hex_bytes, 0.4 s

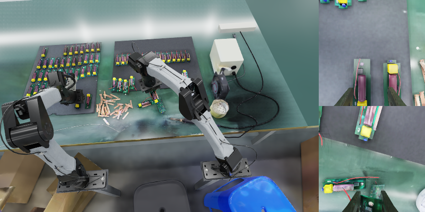R -47 797 537, 7 99 15, 92 -13 37, 29. L -427 823 508, -1 88 48, 100 -2 7, 49. Camera 870, -1 87 48, 100 1 0

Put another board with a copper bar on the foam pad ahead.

8AFAB57AF81582B850CCE7DF9CE6E170D7867DE613
